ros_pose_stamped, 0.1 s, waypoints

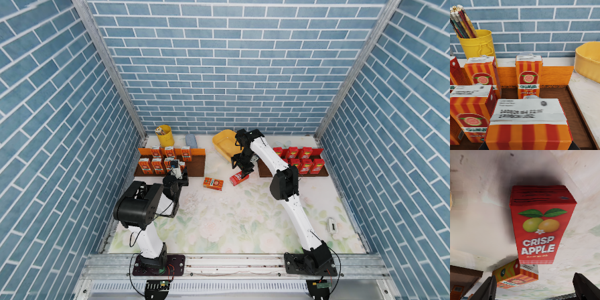R 415 -26 72, -18 28 -94, -83 -55 -1, 73. L 412 271 102, 98 -1 -21, -1 -100 0, 47. Camera -116 51 890, 64 -1 -77, 0 -100 1
right_pose: {position: {x: 0.4154, y: -0.0264, z: 0.0720}, orientation: {x: -0.869, y: 0.465, z: 0.147, w: 0.085}}
right_gripper: {position: 0.0735}
left_pose: {position: {x: 0.4125, y: 0.2710, z: 0.1025}, orientation: {x: 0.777, y: -0.003, z: 0.629, w: 0.002}}
left_gripper: {position: 0.0469}

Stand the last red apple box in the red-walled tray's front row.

right_pose: {position: {x: 0.4134, y: -0.0284, z: 0.0671}, orientation: {x: -0.868, y: 0.466, z: 0.152, w: 0.078}}
right_gripper: {position: 0.0745}
left_pose: {position: {x: 0.4119, y: 0.2710, z: 0.1037}, orientation: {x: 0.777, y: -0.003, z: 0.629, w: 0.005}}
left_gripper: {position: 0.0418}
